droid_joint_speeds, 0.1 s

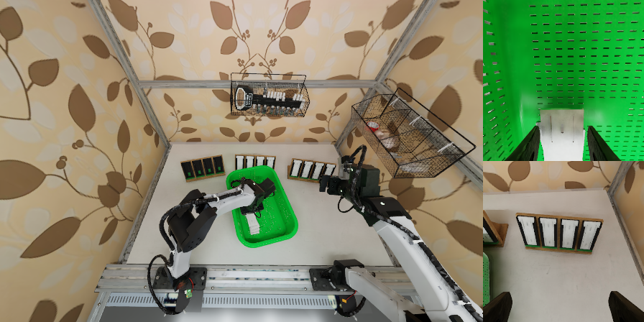R joints 4 58 54 -35 7 5, 318 -306 228, 78 -7 -63, -8 -100 1, 94. L joints -50 113 81 -52 -11 -63, 274 31 36, 20 6 -98, 23 -97 -1, 47. Camera -47 61 792, 63 1 -77, 1 -100 -1

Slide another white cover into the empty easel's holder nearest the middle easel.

[0.00, 0.00, 0.00, 0.00, 0.00, 0.00, 0.00, 0.00, -0.03, 0.09, -0.13, -0.01, -0.07, 0.64]
